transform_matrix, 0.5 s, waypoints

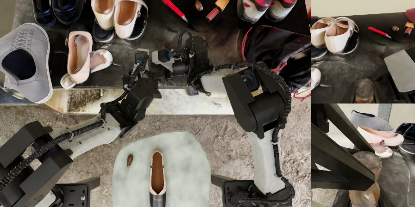R 402 28 525, -3 99 -16, 100 3 0, 37. L 398 30 584, 91 -13 -39, -14 -99 0, 26. Camera 110 4 1251, 24 -1 -97, -2 -100 1
right matrix: -0.005 1.000 -0.029 0.402 0.158 0.030 0.987 0.028 0.987 0.000 -0.158 0.525; gripper: 0.037
left matrix: 0.386 -0.138 0.912 0.398 -0.052 -0.990 -0.128 0.030 0.921 0.002 -0.389 0.584; gripper: 0.026

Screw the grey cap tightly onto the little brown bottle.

right matrix: -0.004 1.000 -0.031 0.402 0.158 0.031 0.987 0.029 0.987 -0.001 -0.158 0.525; gripper: 0.026
left matrix: 0.422 -0.139 0.896 0.395 -0.093 -0.990 -0.110 0.032 0.902 -0.037 -0.431 0.561; gripper: 0.015
